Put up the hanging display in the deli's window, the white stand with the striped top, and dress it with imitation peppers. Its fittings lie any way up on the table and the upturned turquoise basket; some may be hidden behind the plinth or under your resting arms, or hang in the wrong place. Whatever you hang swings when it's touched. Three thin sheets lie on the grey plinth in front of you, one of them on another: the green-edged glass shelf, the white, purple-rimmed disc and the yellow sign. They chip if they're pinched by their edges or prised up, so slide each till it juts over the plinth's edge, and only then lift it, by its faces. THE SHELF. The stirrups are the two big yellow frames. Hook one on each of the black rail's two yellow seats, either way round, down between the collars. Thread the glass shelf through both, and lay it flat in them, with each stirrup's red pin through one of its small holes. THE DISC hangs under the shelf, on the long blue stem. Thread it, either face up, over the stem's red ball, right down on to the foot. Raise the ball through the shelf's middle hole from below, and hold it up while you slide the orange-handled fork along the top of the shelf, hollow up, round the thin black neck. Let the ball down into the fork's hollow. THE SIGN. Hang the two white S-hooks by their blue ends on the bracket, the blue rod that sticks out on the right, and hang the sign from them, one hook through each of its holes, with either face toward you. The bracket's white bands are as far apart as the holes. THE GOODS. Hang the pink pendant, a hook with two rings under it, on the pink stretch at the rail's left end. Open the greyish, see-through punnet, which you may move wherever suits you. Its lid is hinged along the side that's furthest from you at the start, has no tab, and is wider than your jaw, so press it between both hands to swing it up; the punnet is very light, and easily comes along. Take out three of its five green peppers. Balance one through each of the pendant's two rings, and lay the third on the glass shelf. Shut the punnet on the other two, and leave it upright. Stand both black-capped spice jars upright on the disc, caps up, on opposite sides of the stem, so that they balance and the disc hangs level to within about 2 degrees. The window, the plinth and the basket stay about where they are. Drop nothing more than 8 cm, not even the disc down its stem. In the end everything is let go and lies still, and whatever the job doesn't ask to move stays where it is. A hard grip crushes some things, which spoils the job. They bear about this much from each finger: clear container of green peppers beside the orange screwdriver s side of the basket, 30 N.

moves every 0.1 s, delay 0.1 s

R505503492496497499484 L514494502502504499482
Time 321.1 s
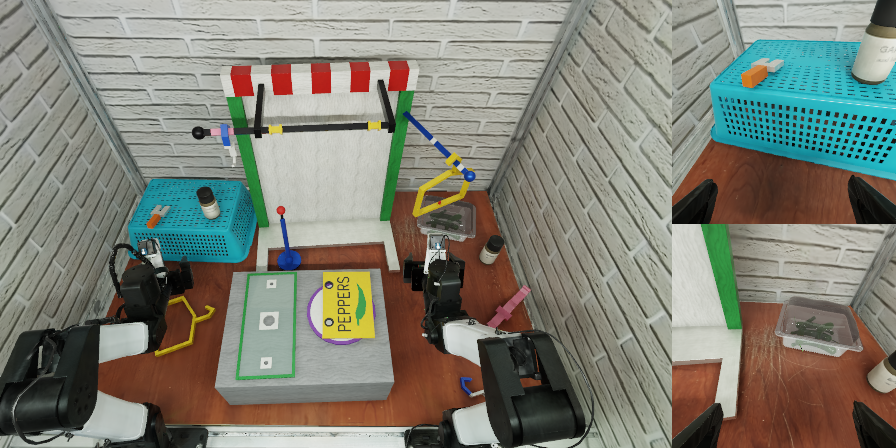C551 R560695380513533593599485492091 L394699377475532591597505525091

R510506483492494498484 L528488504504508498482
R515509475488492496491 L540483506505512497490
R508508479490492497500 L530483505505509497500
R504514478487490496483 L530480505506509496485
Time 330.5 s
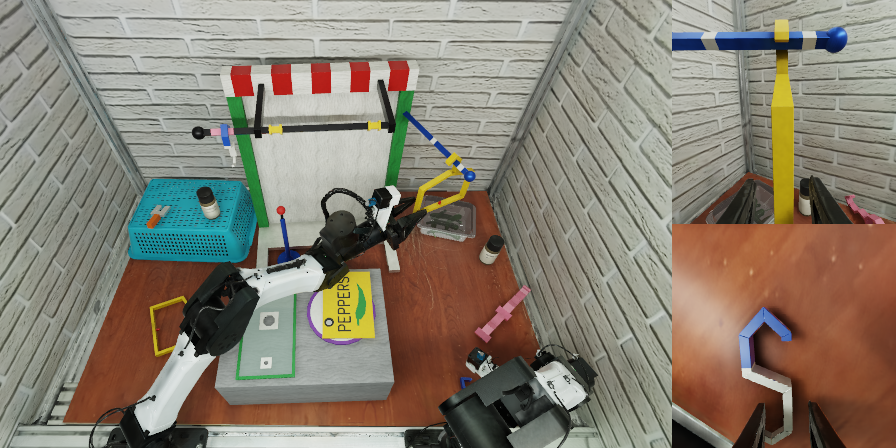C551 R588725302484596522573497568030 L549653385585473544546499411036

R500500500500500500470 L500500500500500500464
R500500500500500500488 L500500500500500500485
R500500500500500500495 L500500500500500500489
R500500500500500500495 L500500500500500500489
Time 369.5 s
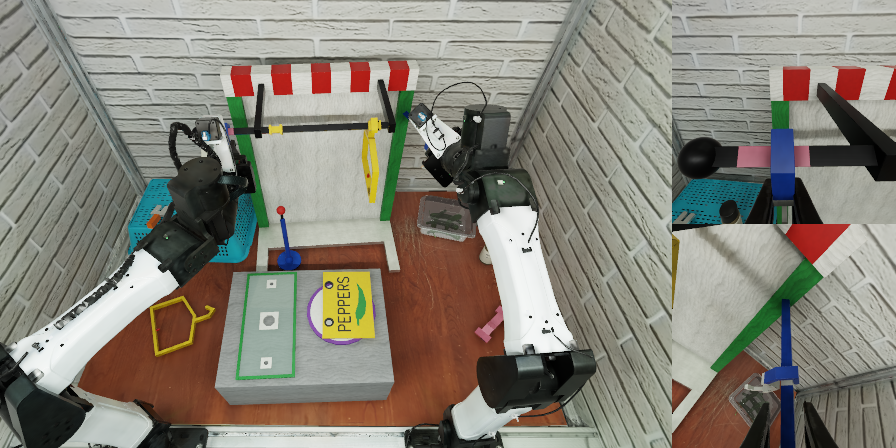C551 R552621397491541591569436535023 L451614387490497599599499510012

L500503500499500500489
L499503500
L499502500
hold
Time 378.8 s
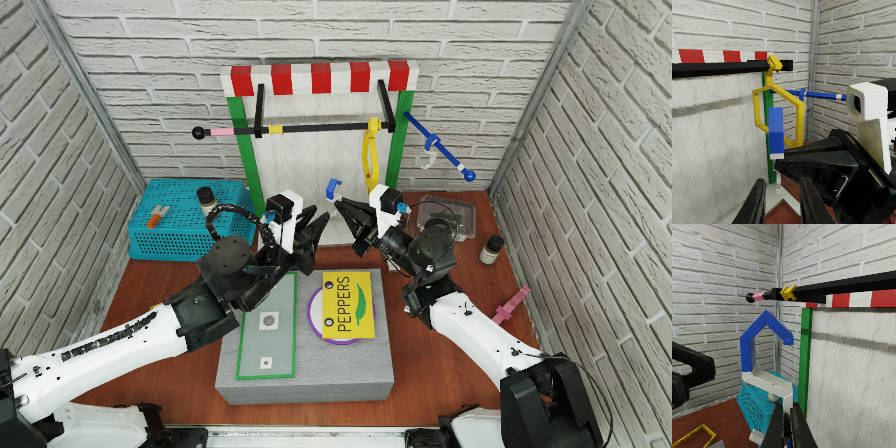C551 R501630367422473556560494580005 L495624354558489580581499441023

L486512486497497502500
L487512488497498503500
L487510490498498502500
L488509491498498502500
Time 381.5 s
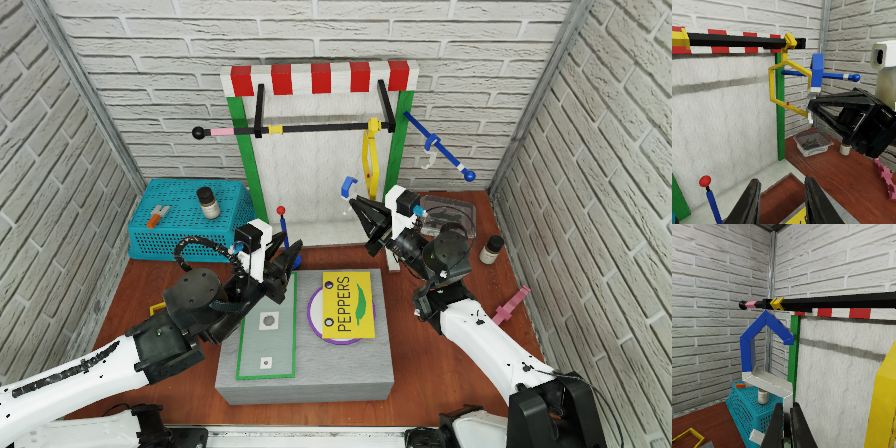C551 R509627365426470561565491575005 L481632346554496584584498446030

R539520504495509500495 L466533508490491500500
R538520509495509501495 L466535507489491501500
R537518512495508501495 L465535507489490501500
R536517515495508502495 L467534506489491500500
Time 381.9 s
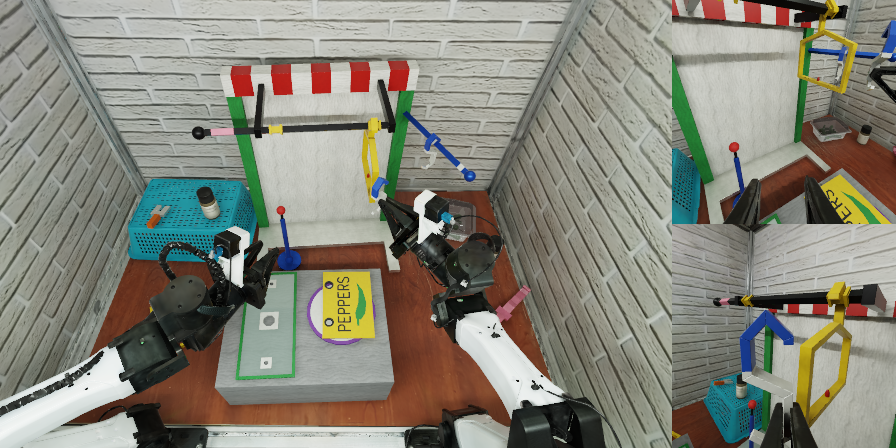C551 R524629368435470570575491566005 L468643348544505590590494456030

R535517517495508502495 L466535505490490500500
R534520520494508502495 L466536505489490500500
R534523523493508502495 L467535504490491500500
R535521523493508502495 L467534504490490500500
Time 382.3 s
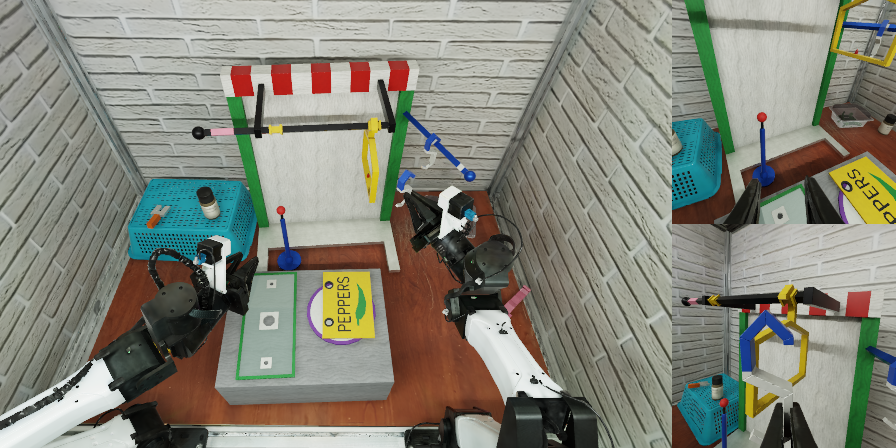C551 R535629372442469576581491558005 L458652349535513593594492465030

R534518522494508502495 L467535503489491500500
R534513521496508502495 L468535502489491501500
R533509521497507502495 L468535501489491500500
R533508521498507502495 L469536500489492500500
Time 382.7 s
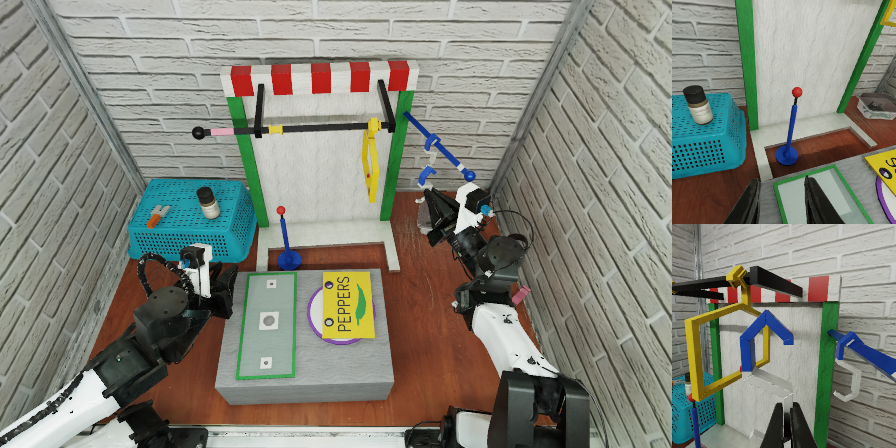C551 R547633379451472582586494550005 L446662350524521595597491478030

R532508520498506502495 L470537499489492500500
R521508514498504502495 L470536498489492500500
R511507508497501502495 L470536498489492500500
R503506503 L470535497489491500500
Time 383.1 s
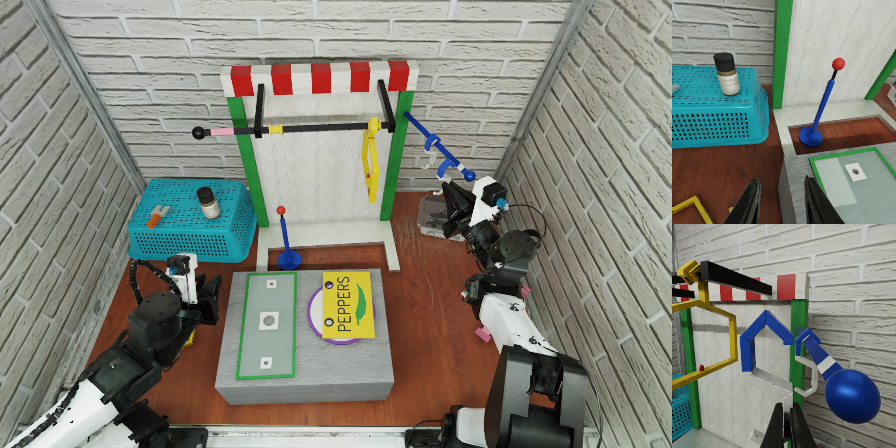C551 R556634384457472586590494544005 L435673350513531594599491490030

R502505503 L470535497489491500500
R502506503 L471535495489491500500
R502506503 L470535495489491500500
R502506503 L470535494489491500500
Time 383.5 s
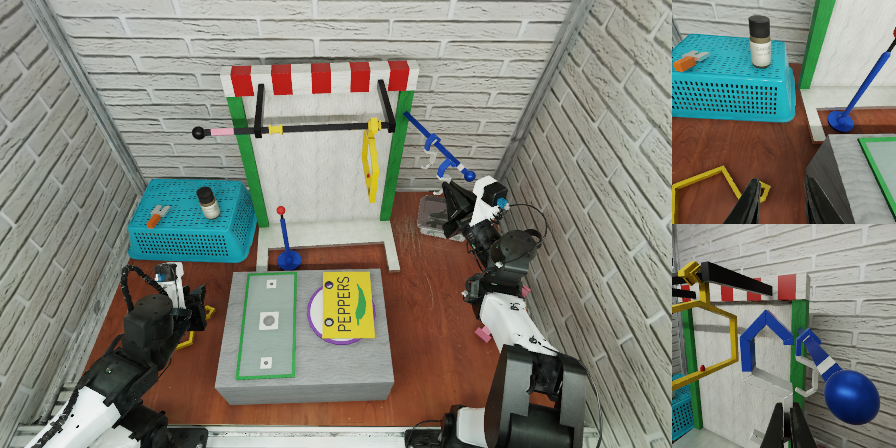C551 R556634384456472585589495544005 L424684348501540591600492502030

R502506503 L470534494489491499500
R501505503 L470534493489491500500
R501504502 L471533493489491500500
R500502501 L471533492489492500500
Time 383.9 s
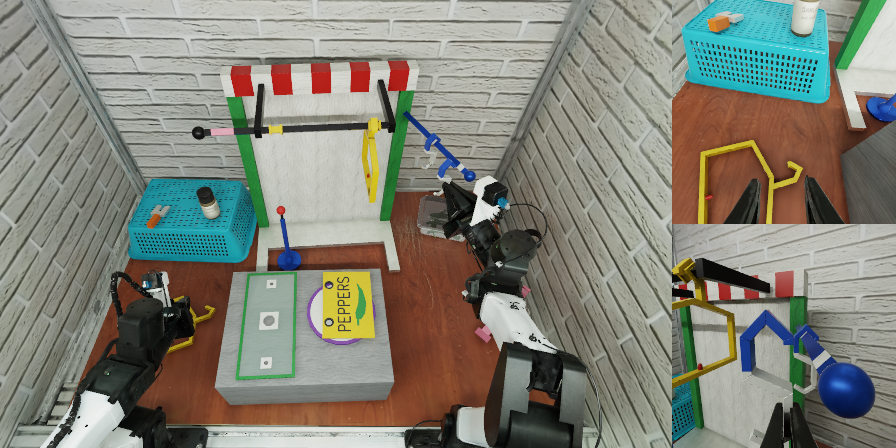C551 R556635384456473586590497544005 L412694346489550586598493516030

L471533492490492500500
L471534491489492501500
L473533492490493501500
L476526495493494501500
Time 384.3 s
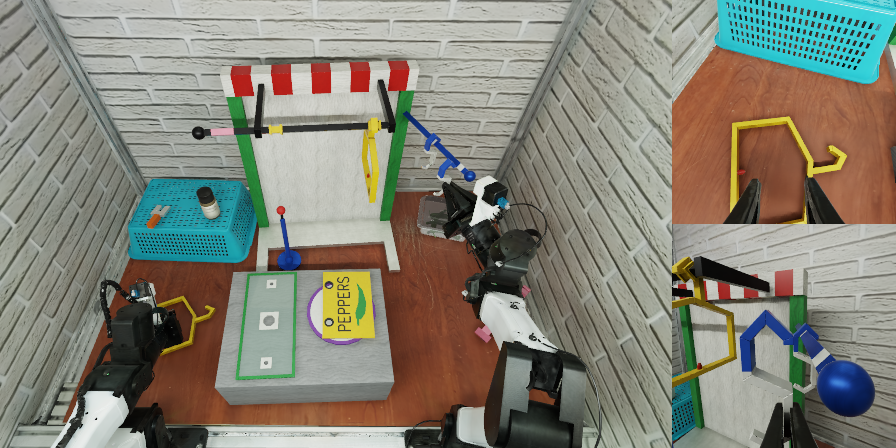C551 R556635384456473586590497544005 L400707341478562576595497531030

L482517499496496500500
L486511502498497500500
L488508504500498501500
L488509504500498501500
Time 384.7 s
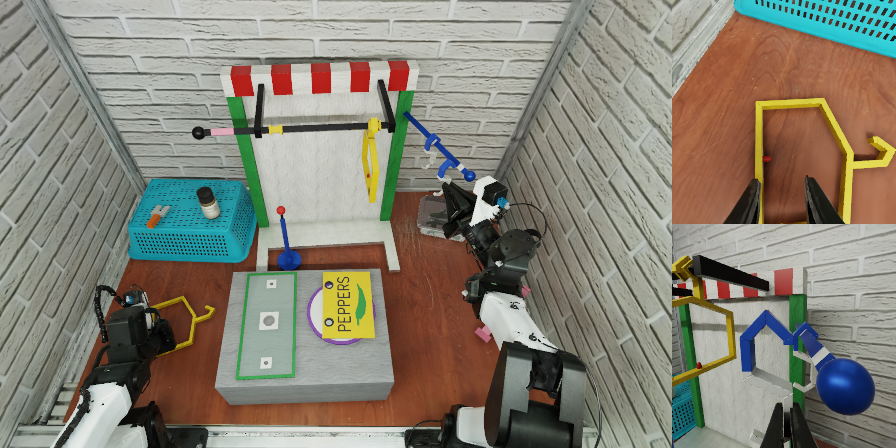C551 R556636384456473586590497544005 L395713339473567570593499536030

L489508503500498501500
L491505505501498500500
L492503505501499500500
L493503504501499500500
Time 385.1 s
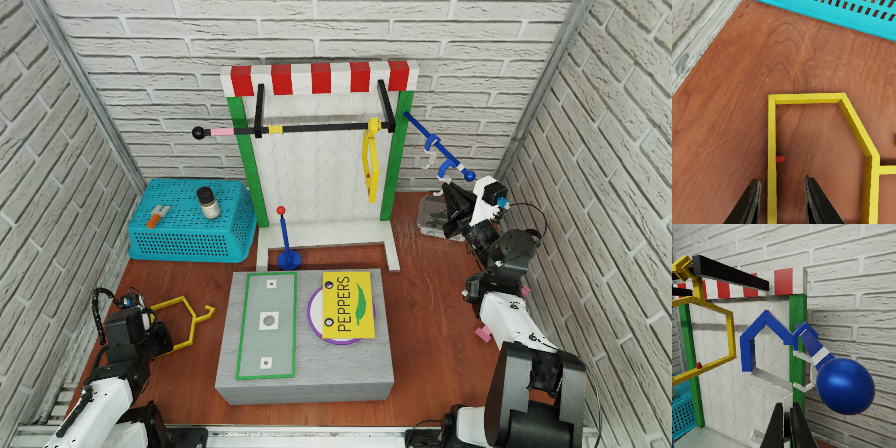C551 R556636384456473586590497544005 L392717339471568567592501539030

L493504503501499501500
L494505503500499501500
L495503503
L495500504
